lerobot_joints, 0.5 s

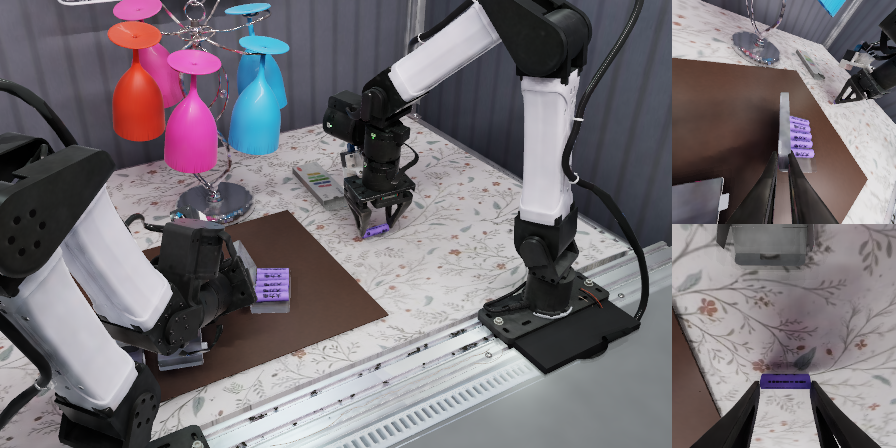R joints 23 98 57 -43 5 27, 285 -196 25, 12 -3 -99, -6 -100 2, 50. L joints -52 74 5 42 -12 -32, 214 88 61, 70 -56 -44, -41 -82 40, 9. Camera -498 322 621, 74 -42 -54, -49 -87 0
{"right_j1.pos": 23.0, "right_j2.pos": 98.3, "right_j3.pos": 56.7, "right_j4.pos": -43.0, "right_j5.pos": 4.6, "right_j6.pos": 26.7, "right_grip.pos": 55, "left_j1.pos": -52.1, "left_j2.pos": 73.9, "left_j3.pos": 4.9, "left_j4.pos": 41.8, "left_j5.pos": -11.5, "left_j6.pos": -32.3, "left_grip.pos": 10}

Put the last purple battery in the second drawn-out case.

{"right_j1.pos": 43.4, "right_j2.pos": 96.8, "right_j3.pos": 64.0, "right_j4.pos": -50.1, "right_j5.pos": 2.2, "right_j6.pos": 64.9, "right_grip.pos": 49, "left_j1.pos": -52.1, "left_j2.pos": 73.9, "left_j3.pos": 4.9, "left_j4.pos": 41.8, "left_j5.pos": -11.5, "left_j6.pos": -32.3, "left_grip.pos": 5}
